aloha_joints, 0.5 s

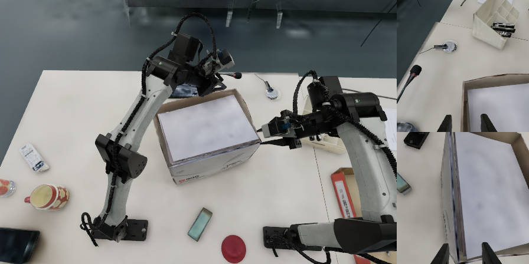R joints 6 95 99 -90 -49 -100, 279 -150 289, -4 76 -65, 95 22 21, 33. L joints -26 134 144 -57 37 32, 475 -31 268, 22 -78 -58, -96 -29 2, 28. Camera 58 26 835, 38 2 -92, 5 -100 0
[-0.450, 2.340, 2.510, -0.998, 0.652, 0.558, 0.30, 0.112, 1.651, 1.728, -1.573, -0.861, -1.750, 0.35]

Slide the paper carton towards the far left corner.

[-0.461, 2.321, 2.402, -0.901, 0.639, 0.543, 0.30, -0.090, 1.624, 1.570, -1.444, -0.937, -1.790, 0.17]
